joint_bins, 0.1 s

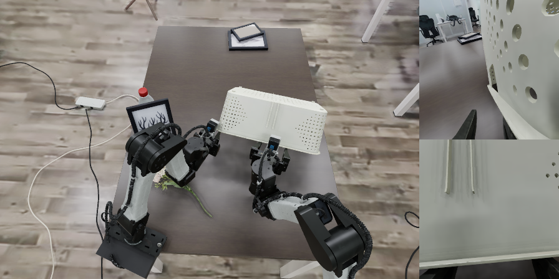R joints 49 120 58 54 49 5, 425 -13 145, 100 0 -10, 1 -100 3, 80. L joints -17 119 32 78 -12 5, 447 210 86, 99 -8 -15, -10 -99 -12, 31. Camera -108 -9 929, 50 22 -84, 39 -92 -1

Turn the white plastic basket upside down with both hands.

128 128 128 128 128 128 216 124 109 119 98 120 119 86
